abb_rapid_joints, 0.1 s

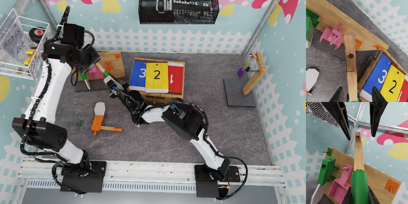R joints 57 132 81 67 14 -25, 373 203 227, 71 66 25, 57 -75 34, 18. L joints -7 91 103 -64 1 -47, 399 254 304, 60 -8 -80, 50 -74 45, 37. Camera -139 -19 922, 48 2 -87, 4 -100 0
T_ROB_R: MoveAbsJ [57.5,132.0,80.8,67.1,13.9,-24.7], vmax, fine, tool0;
T_ROB_R: g_MoveTo 18.3;
T_ROB_L: MoveAbsJ [-6.9,91.3,102.7,-64.1,0.9,-47.2], vmax, fine, tool0;
T_ROB_L: g_MoveTo 37.1;

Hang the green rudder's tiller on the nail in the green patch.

T_ROB_R: g_MoveTo 0.0;
T_ROB_L: MoveAbsJ [-7.0,91.1,103.4,-66.9,1.0,-47.4], vmax, fine, tool0;
T_ROB_L: g_MoveTo 36.8;
